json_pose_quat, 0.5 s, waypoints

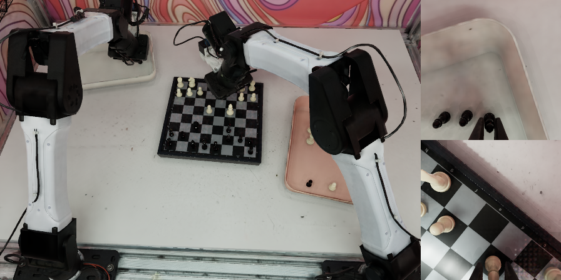R 441 8 40, 29 19 -94, 58 -81 2, 19. L 573 252 34, 50 -4 -86, -8 -100 0, 8. Camera -126 1 708, 53 4 -85, 5 -100 -1
{"right": {"position": [0.441, 0.008, 0.040], "rotation": [0.045, -0.937, -0.302, -0.169], "gripper": 0.019}, "left": {"position": [0.573, 0.252, 0.034], "rotation": [0.010, 0.964, -0.039, 0.262], "gripper": 0.008}}

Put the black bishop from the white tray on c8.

{"right": {"position": [0.435, -0.009, 0.108], "rotation": [0.056, -0.935, -0.282, -0.207], "gripper": 0.020}, "left": {"position": [0.557, 0.239, 0.105], "rotation": [0.021, 0.954, -0.041, 0.296], "gripper": 0.000}}
